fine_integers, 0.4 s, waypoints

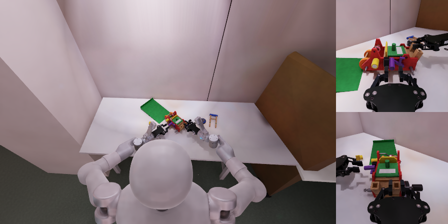R 603 -128 80, 71 67 -21, 69 -73 -1, 18. L 579 23 70, 68 -73 -8, -73 -68 1, 23. Camera -122 -31 1109, 63 4 -78, 4 -100 -1
60316,-12827,7983,-19911,-7849,-15981,1806,57938,2263,6982,18143,-7788,16642,2335

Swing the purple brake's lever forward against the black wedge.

60315,-12827,7980,-19906,-7844,-15997,364,57809,2442,7039,18149,-7797,16634,2441
